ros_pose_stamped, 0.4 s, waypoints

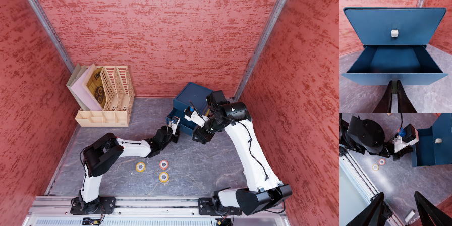R 241 -190 295, 24 35 -91, 81 -58 -1, 60. L 385 -107 126, 80 -50 -34, -53 -85 0, 8. Camera -124 -67 881, 64 1 -77, 1 -100 0
right_pose: {position: {x: 0.2405, y: -0.1901, z: 0.2949}, orientation: {x: -0.869, y: -0.446, z: -0.190, w: 0.103}}
right_gripper: {position: 0.0601}
left_pose: {position: {x: 0.3848, y: -0.1070, z: 0.1263}, orientation: {x: 0.787, y: -0.227, z: 0.551, w: 0.157}}
left_gripper: {position: 0.0078}

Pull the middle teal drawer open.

right_pose: {position: {x: 0.2407, y: -0.1901, z: 0.2950}, orientation: {x: -0.869, y: -0.446, z: -0.190, w: 0.102}}
right_gripper: {position: 0.0599}
left_pose: {position: {x: 0.3358, y: -0.0752, z: 0.1314}, orientation: {x: 0.789, y: -0.225, z: 0.550, w: 0.156}}
left_gripper: {position: 0.0000}
